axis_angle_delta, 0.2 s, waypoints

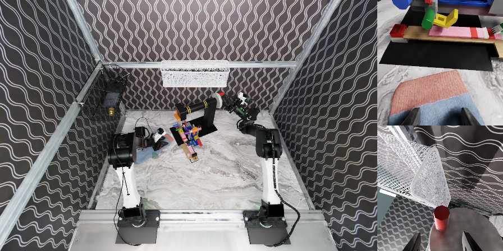R 621 -166 246, 60 72 35, 34 16 -93, 44. L 455 226 15, 44 -74 -51, -86 -51 -1, 44. Camera -125 62 900, 63 0 -78, 0 -100 0

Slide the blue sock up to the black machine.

right position: 0.0 0.0 0.0; gripper: 4.4
left position: 0.8 -0.7 -0.5; rotation: 0.91 -0.20 0.36 1.5; gripper: 4.4
